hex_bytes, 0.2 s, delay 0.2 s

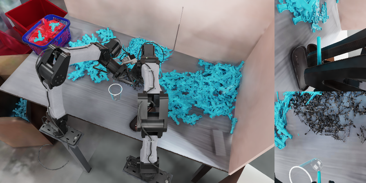R 1 845 655, -26 87 41, 82 43 -39, 15. L -28 848 631, 76 47 -45, 29 -86 -41, 3. Camera 1001, 0 83 56, 100 0 0

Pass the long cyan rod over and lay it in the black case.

7F47FE7FC800800800FE48017FB800808801800FEB
